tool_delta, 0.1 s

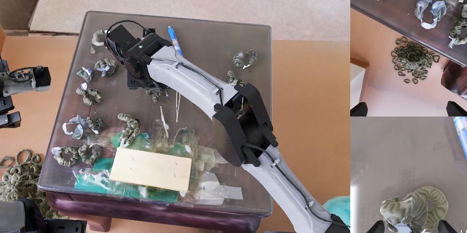R -62 811 507, 6 91 42, 100 -5 -3, 61. L -360 684 361, 0 99 13, 34 12 -93, 92. Camera 843, 0 90 44, 100 0 0

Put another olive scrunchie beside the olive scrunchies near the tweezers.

R503493519505500499501 L500500500500500500501
